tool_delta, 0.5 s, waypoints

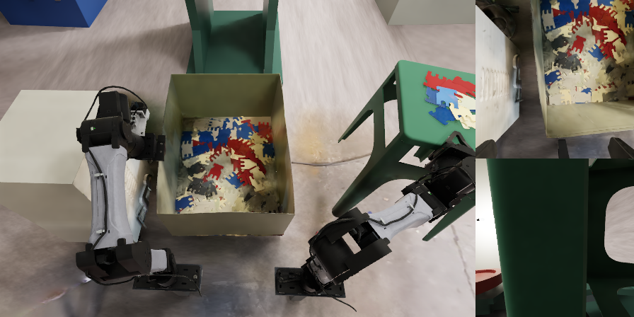R 548 585 434, 48 2 88, -7 100 2, 25. L -269 635 443, 2 89 45, 100 0 -4, 92. Camera 1232, -2 84 55, 100 2 0

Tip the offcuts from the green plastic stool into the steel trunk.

R420429467520485483475 L500500500
